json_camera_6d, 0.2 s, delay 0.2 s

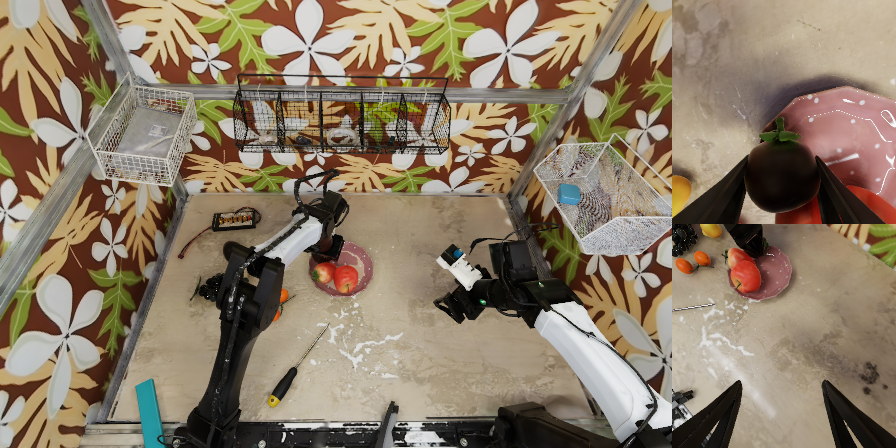R 262 159 796, -42 17 89, 73 -52 44, 83. L -37 80 1007, 2 37 93, 95 28 -12, 64. Camera 885, 1 -63 -78
{"right": {"position": [0.262, 0.159, 0.796], "rotation": [-0.539, -0.837, -0.093, 0.731, -0.519, 0.442], "gripper": 0.083}, "left": {"position": [-0.037, 0.080, 1.007], "rotation": [0.302, -0.889, 0.344, 0.953, 0.275, -0.124], "gripper": 0.064}}

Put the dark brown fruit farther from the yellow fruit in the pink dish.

{"right": {"position": [0.262, 0.159, 0.796], "rotation": [-0.539, -0.838, -0.092, 0.731, -0.519, 0.442], "gripper": 0.084}, "left": {"position": [-0.038, 0.083, 1.014], "rotation": [0.304, -0.891, 0.338, 0.953, 0.282, -0.113], "gripper": 0.061}}
